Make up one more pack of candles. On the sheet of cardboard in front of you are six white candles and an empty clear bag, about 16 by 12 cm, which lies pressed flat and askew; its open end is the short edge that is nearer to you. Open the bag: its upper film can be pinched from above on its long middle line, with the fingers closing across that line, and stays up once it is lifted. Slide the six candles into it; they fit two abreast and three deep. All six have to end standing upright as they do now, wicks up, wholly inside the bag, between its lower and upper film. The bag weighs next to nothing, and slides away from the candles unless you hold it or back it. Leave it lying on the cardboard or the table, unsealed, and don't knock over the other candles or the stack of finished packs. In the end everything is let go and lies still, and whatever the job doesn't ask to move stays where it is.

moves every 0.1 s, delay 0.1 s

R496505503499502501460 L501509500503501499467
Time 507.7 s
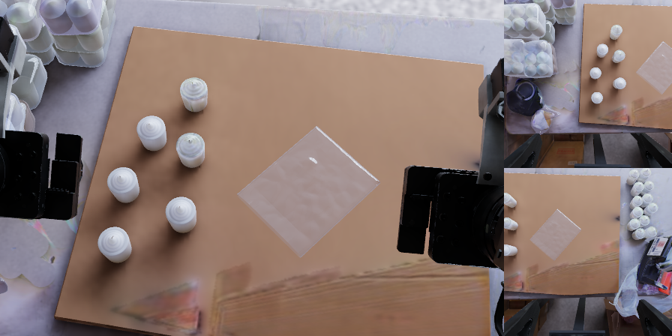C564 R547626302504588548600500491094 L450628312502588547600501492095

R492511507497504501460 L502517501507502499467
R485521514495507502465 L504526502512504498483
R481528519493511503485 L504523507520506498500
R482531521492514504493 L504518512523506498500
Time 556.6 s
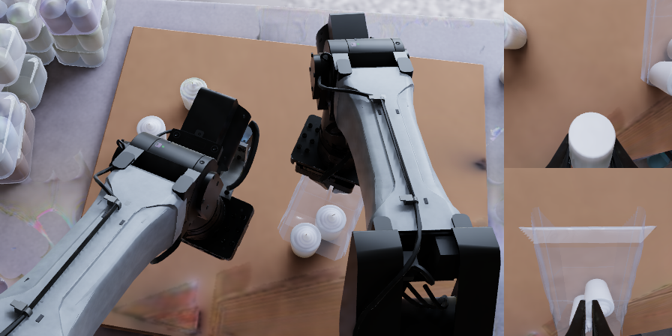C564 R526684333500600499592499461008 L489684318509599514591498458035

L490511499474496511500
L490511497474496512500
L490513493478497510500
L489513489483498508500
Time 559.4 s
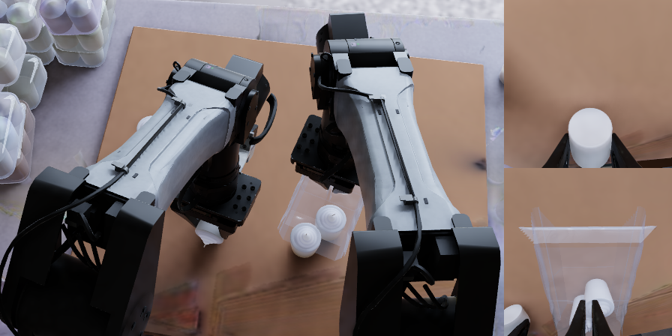C564 R526684333500600499592499461008 L487695322494598482593499463042

hold
hold
hold
hold
L501490501505500498518
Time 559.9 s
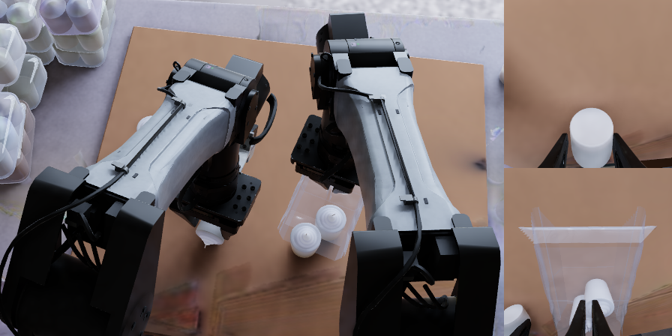C564 R526684333500600499592499461008 L487695322494598482593499463044

L500480501510500496518
L500473500516500494510
L500469502520500493500
L502477505522500492500
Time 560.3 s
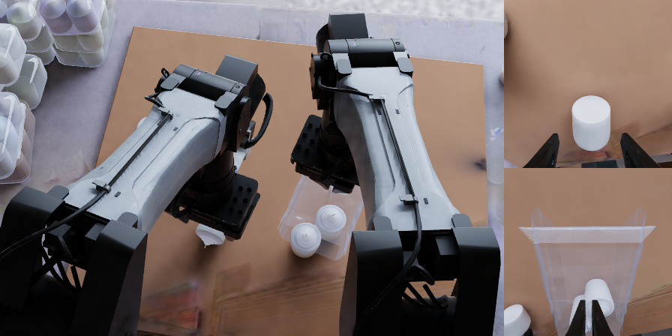C564 R526684333500600499592499461008 L486689321498600493593499463061

L502488507523500492500
L503495508523500492500
L504496510525500491500
L505492515527500490500
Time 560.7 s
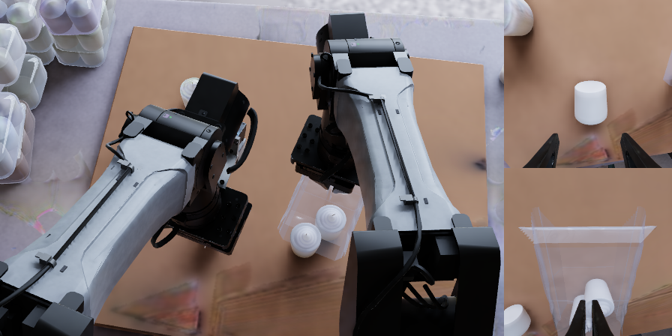C564 R526684333500600499592499461008 L485687318505599511593500463061

L506490516528500490500
L507489518528500489500
L507488518529501489500
L507488518529501489500
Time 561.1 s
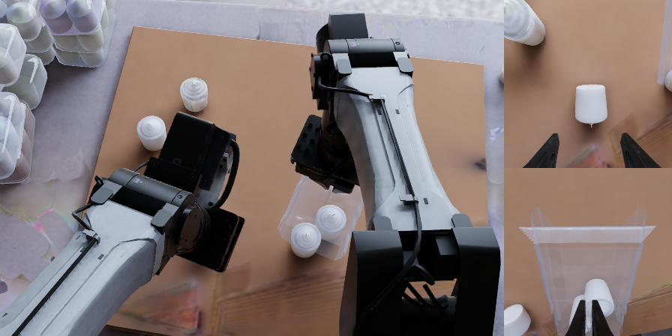C564 R526684333500600499592499461008 L485687318513594533593500463061

L507486518529501489500
L508485519530501489500
L508484519530501489500
L508482518530501489500
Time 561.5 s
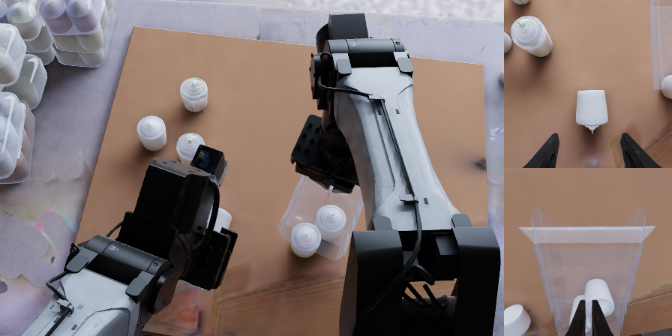C564 R526684333500600499592499461008 L485688317521583552593500463061

L509480519531501488500
L508480519532501488500
L508480518532501488500
L508480518533501488500
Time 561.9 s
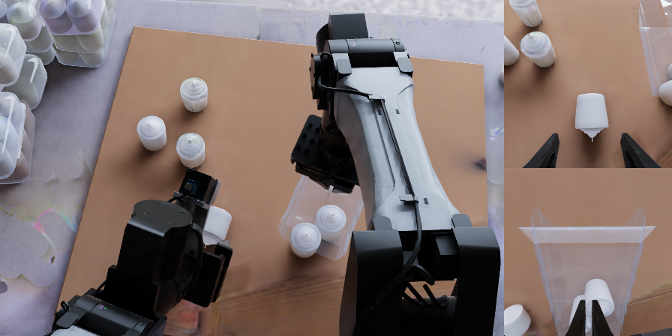C564 R526684333500600499592499461008 L485690317527569567593500463061

L508477519534501488500
L508475519528501490500
L508472518522501492500
L508466517518501493500
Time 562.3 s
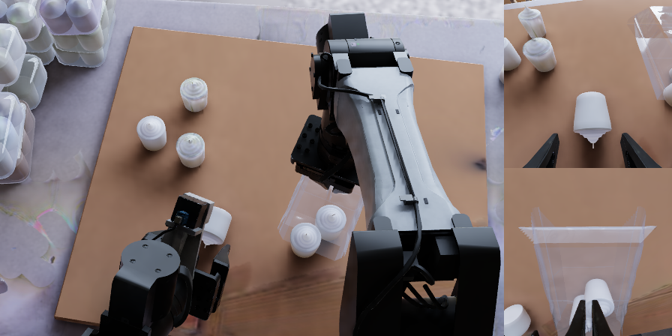C564 R526684333500600499592499461008 L486691319531554578593500463061

L506474512513501495500
L504483507508501496500
L504487505507501497500
L503490504505501497500
